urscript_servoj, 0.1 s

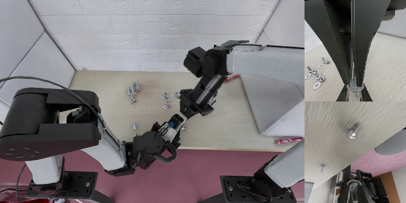R joints 34 95 69 -64 -29 89, 193 -80 102, -28 41 -87, -82 -58 -1, 12. L joints -77 111 28 71 -35 1, 186 -69 78, 74 -65 -18, -67 -73 -14, 17. Camera -85 12 569, 60 3 -80, 3 -100 -1
servoj([0.5928, 1.6619, 1.2036, -1.1175, -0.5135, 1.5460]) # right
rq_move(222) # right
servoj([-1.3422, 1.9386, 0.4919, 1.2324, -0.6083, 0.0162]) # left
rq_move(209) # left

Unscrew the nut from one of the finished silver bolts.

servoj([0.6073, 1.6748, 1.2073, -1.1176, -0.5124, 1.5439]) # right
rq_move(255) # right
servoj([-1.3423, 1.9386, 0.4919, 1.2310, -0.6083, 0.0162]) # left
rq_move(255) # left
